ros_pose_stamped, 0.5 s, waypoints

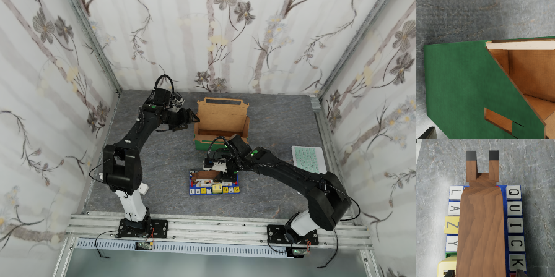R 205 15 114, -6 62 -78, 100 8 -2, 46. L 422 128 167, 28 -68 -68, -3 -72 70, 75. Camera -122 33 974, 50 2 -86, 4 -100 0
right_pose: {position: {x: 0.2054, y: 0.0146, z: 0.1137}, orientation: {x: -0.643, y: -0.690, z: -0.220, w: 0.249}}
right_gripper: {position: 0.0463}
left_pose: {position: {x: 0.4221, y: 0.1282, z: 0.1666}, orientation: {x: 0.917, y: 0.040, z: 0.136, w: 0.374}}
left_gripper: {position: 0.0753}

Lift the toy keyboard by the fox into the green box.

right_pose: {position: {x: 0.2041, y: 0.0148, z: 0.1137}, orientation: {x: -0.642, y: -0.690, z: -0.218, w: 0.251}}
right_gripper: {position: 0.0000}
left_pose: {position: {x: 0.4226, y: 0.1277, z: 0.1670}, orientation: {x: 0.916, y: 0.040, z: 0.136, w: 0.374}}
left_gripper: {position: 0.0145}
